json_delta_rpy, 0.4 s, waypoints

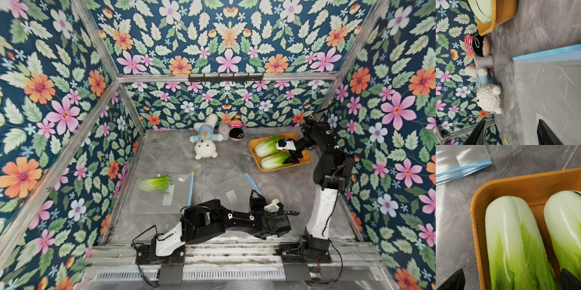R 432 -287 124, 3 57 -82, 100 4 7, 83. L 222 -106 92, 93 5 -36, -36 0 -93, 48. Camera -124 52 890, 64 1 -77, 0 -100 -1

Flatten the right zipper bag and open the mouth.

{"right": {"position": {"x": 0.4, "y": -0.1, "z": 0.7}, "rotation": {"roll": -0.1, "pitch": -0.1, "yaw": 0.2}, "grip": 0.85}, "left": {"position": {"x": 0.1, "y": 1.8, "z": -27.0}, "rotation": {"roll": 0.0, "pitch": 0.5, "yaw": -0.2}, "grip": 0.48}}
